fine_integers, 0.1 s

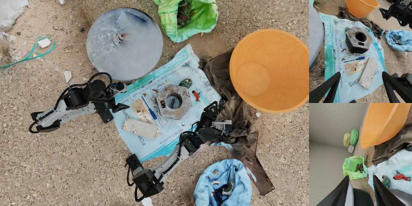R 541 -119 283, 88 44 -17, -1 -34 -94, 52. L 182 149 255, 68 -45 -58, -28 -89 36, 92. Camera 243 -34 1121, 6 10 -99, 85 -53 0
54111,-11860,28347,-17122,7270,-10105,5154,18205,14879,25492,24454,-1522,10885,9234

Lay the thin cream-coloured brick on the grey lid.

53911,-14045,27876,-17240,8260,-9788,5178,16476,14602,22758,25611,-3009,10574,9335
